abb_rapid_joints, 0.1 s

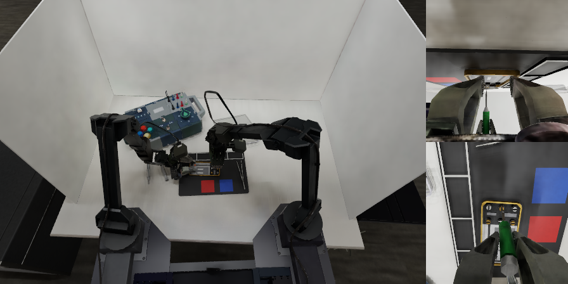R joints 42 21 21 -2 49 136, 285 -29 92, 0 -1 -100, -100 3 0, 13. L joints -9 36 42 84 -50 -15, 301 72 18, 8 -78 -62, 100 8 2, 34. Camera -193 10 961, 55 -3 -84, -5 -100 0
T_ROB_R: MoveAbsJ [42.0,21.4,20.6,-2.4,49.2,136.1], vmax, fine, tool0;
T_ROB_R: g_MoveTo 12.8;
T_ROB_L: MoveAbsJ [-9.1,36.2,41.5,84.4,-49.6,-14.7], vmax, fine, tool0;
T_ROB_L: g_MoveTo 33.6;

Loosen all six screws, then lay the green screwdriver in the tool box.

T_ROB_R: MoveAbsJ [41.9,21.7,20.8,-2.4,48.4,136.0], vmax, fine, tool0;
T_ROB_R: g_MoveTo 0.0;
T_ROB_L: MoveAbsJ [-9.0,36.9,41.6,84.9,-48.3,-14.3], vmax, fine, tool0;
T_ROB_L: g_MoveTo 34.1;
